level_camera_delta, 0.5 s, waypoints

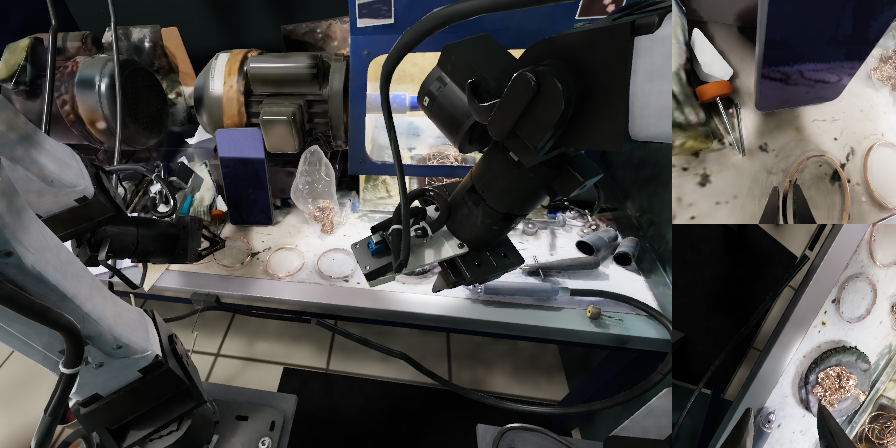R 79 322 247, -29 94 19, -35 -28 89, 39. L -231 405 382, 45 72 54, 89 -33 -31, 7. Camera 430, -6 70 71, 100 9 0

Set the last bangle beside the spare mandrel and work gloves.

R500500500500500500501 L501504499499500500513
